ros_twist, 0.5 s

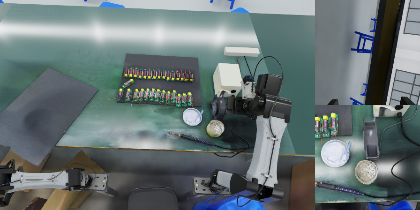R 273 -354 316, 49 -1 -87, -1 -100 0, 92. L 68 684 -6, 92 23 -32, 30 15 94, 63. Camera -111 -15 981, 49 0 -87, 3 -100 2

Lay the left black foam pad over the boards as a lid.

right_twist: {linear: {x: 0.000, y: 0.000, z: 0.000}, angular: {x: 0.00, y: 0.00, z: 0.00}}
right_gripper: {position: 0.092}
left_twist: {linear: {x: 0.097, y: -0.027, z: 0.003}, angular: {x: 0.00, y: -0.02, z: -0.26}}
left_gripper: {position: 0.064}
